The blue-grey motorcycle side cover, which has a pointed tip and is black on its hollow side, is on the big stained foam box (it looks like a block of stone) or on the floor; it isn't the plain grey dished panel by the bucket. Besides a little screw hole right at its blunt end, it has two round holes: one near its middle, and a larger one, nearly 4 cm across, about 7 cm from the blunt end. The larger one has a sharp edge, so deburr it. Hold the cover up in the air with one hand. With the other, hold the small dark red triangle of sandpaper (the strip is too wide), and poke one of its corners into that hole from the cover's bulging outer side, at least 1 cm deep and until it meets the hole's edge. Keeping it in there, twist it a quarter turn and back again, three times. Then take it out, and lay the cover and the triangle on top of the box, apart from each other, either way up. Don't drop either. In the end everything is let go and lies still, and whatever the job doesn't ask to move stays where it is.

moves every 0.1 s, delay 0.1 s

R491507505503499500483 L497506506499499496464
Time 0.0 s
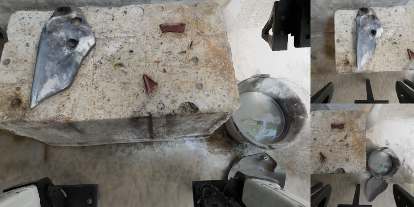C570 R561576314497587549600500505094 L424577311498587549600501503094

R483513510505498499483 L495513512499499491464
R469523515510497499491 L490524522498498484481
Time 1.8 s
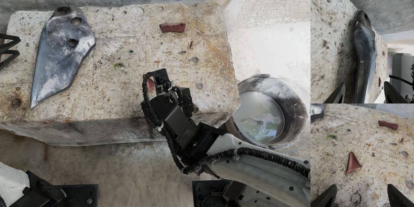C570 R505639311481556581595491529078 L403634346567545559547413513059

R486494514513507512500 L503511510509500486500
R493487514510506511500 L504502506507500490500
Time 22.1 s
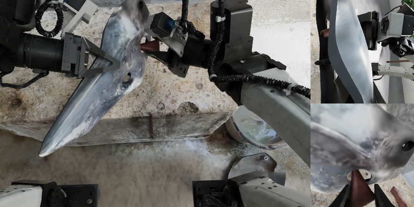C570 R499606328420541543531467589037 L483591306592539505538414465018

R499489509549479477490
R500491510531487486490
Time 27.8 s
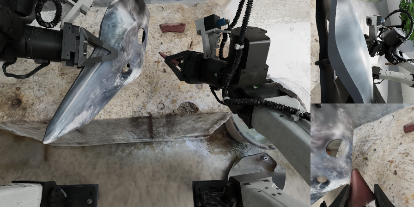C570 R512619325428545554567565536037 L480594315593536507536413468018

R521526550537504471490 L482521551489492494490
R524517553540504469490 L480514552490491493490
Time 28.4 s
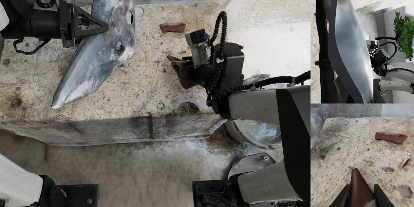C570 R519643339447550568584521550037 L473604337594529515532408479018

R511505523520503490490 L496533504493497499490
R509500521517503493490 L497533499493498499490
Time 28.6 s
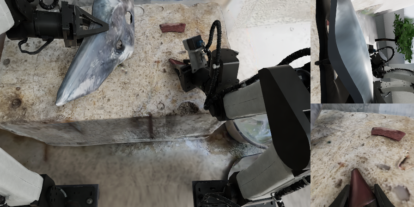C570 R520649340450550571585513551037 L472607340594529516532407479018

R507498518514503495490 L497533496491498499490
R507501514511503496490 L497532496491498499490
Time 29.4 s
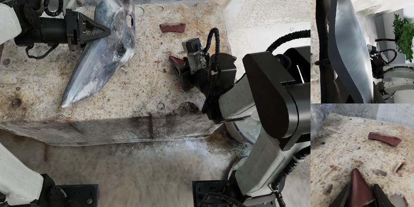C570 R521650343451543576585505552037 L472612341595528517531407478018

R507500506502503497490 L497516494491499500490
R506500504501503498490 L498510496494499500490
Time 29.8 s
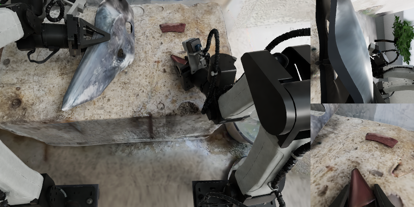C570 R522650344453542578586502551037 L471616340595528516530406484018

R501500502
hold
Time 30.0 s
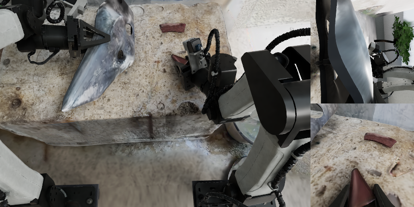C570 R522650344454542578587501550037 L471617339595528516530406486018

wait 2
R500500501500500500526 L501499499500500501514
R500500501500500500526 L501499499500500501510
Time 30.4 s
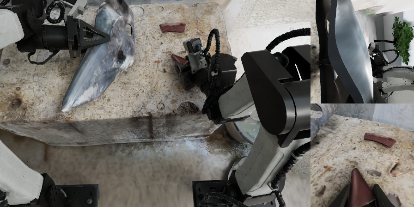C570 R522650345454542578587501550038 L471617339595528516530406486018

R501495500500500500523 L494503501500500501512
R501491497 L487506504
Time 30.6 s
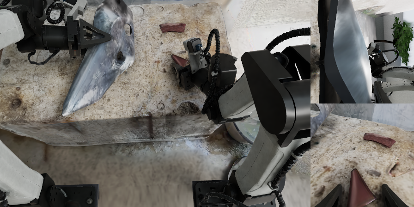C570 R523650345454542579587501550062 L471617339595528516530405487028

R503481493 L478513508502501501507
R505471489 L471520513502501501506
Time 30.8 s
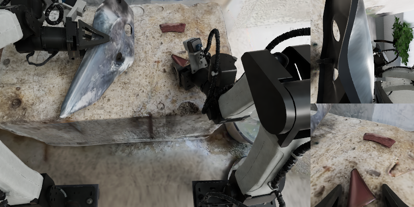C570 R523650345455542578587501550062 L470618339595528516530405488031

R506460486 L469528513502501501511
R505458482 L471532510502502501508
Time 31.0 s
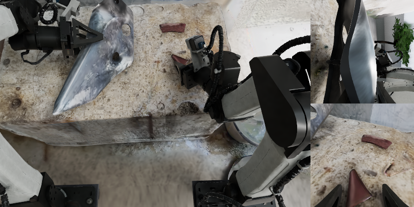C570 R524645344456542579588501548062 L464621342594529517531406488037

R504466480 L476535507502503501512
R503475478497497500500 L479537507503503501508
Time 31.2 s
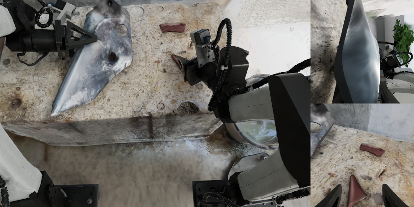C570 R526637344457539581588500547062 L460627344594528518531405489044

R500489481496496500500 L484534504503503501508
R497498483496496501500 L487531503502503501500
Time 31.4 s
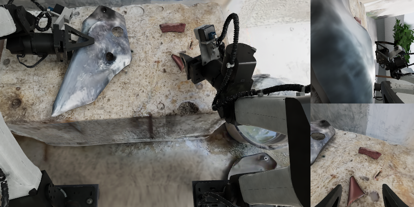C570 R527633342458539582589499546062 L456632345594528518530405489051

R494502486496495501500 L491525503503503501506
R493500488498495501500 L493522503502503501500
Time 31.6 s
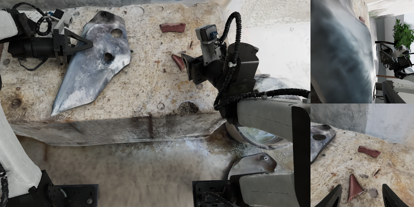C570 R528633341458542581589500546062 L454637346595528517530405488055

R493496490500495501500 L492516502502501502500
R493493491501495502500 L491511501
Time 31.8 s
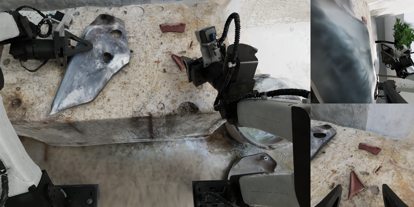C570 R528634341458544580589501546062 L454639346595527517530405487057

R493493493502495502500 L481506502501497502500
R495494495501497501500 L472506503501495502500
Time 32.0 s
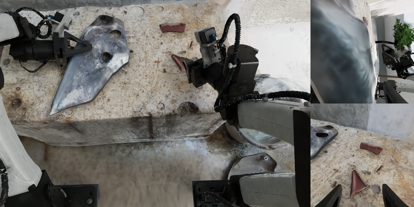C570 R527634340457543579588501548062 L453640346595527518530405487057

R497498497 L460505503500491502500
R498499499 L454504502500490501500
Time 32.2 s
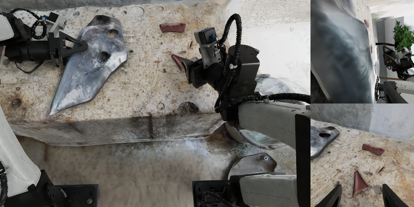C570 R527633339455542579587501549062 L448640347594527522530406488057

L454497500500489501500
L456490499500490501500
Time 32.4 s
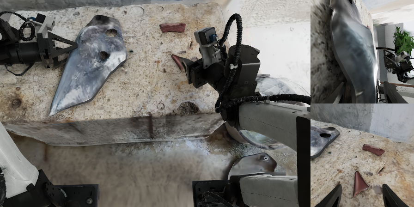C570 R527632339455542579587501549062 L440640347592527529531406490057

L467480498500493501500
L475470498500495502500
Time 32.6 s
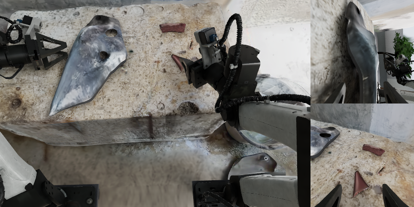C570 R527632339455542579587501549062 L433639347590527535531405493057

L487473500
L494477500502500503500
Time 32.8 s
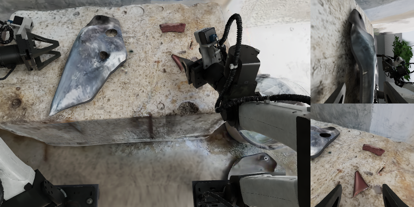C570 R527633339455542579587501549062 L429637347589527538531405495057

L498482500502501503500
L499486500502501502500
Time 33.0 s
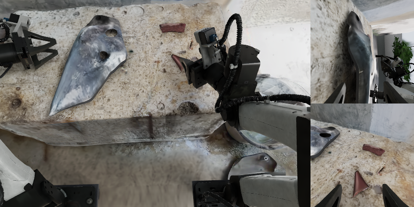C570 R527633339455542579587501549062 L428636347588527538531405495057

L498487500502501503500
L498488501502501503500
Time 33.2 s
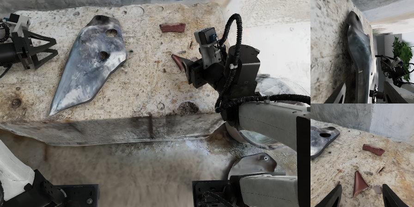C570 R527633339455542579587501549062 L428635347588527538531405496057

L498489501502501503500
L498492501502501503500
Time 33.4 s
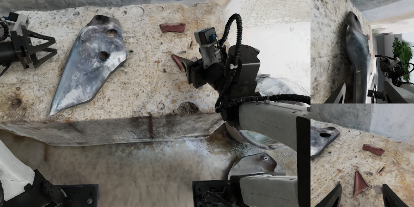C570 R527633339455542579587501549062 L428634347588527538531405495057

L499498499
L500502499
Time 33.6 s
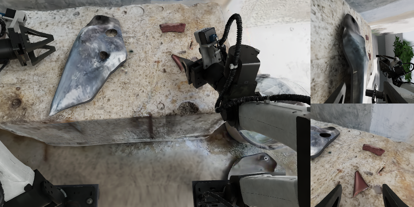C570 R527633339455542579587501549062 L428632347588528538533406494057

L500503499
L500502500
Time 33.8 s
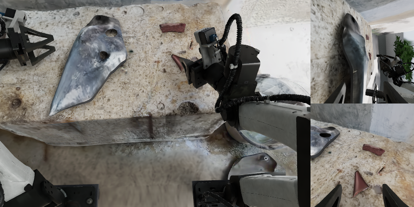C570 R527633339455542579587501549062 L428632347588529538533406494057

hold
hold
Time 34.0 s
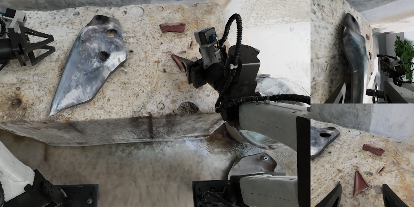C570 R527633339455542579587501549062 L428632347588529538534406494057

hold
hold
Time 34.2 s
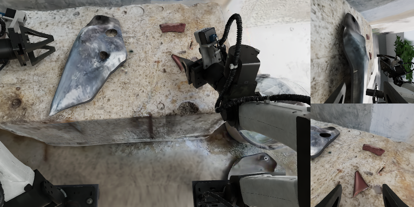C570 R527633339455542579587501549062 L428632347588529538534406494057

hold
hold
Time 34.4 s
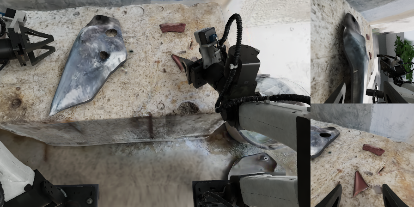C570 R527633339455542579587501549062 L428632347588529538534406494057

hold
hold
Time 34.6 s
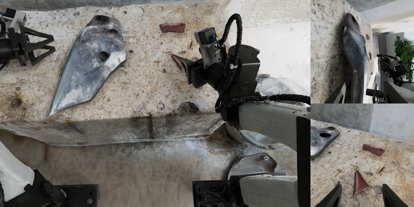C570 R527633339455542579587501549062 L428632347588529538534406494057

hold
hold
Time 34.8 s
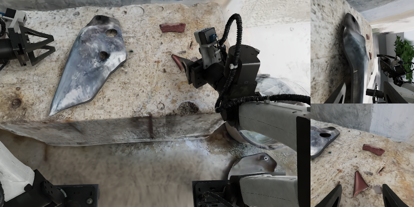C570 R527633339455542579587501549062 L428632347588529538534406494057

hold
hold
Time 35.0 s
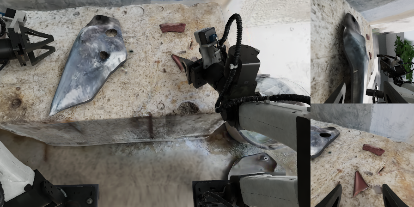C570 R527633339455542579587501549062 L428632347588529538534406494057

done
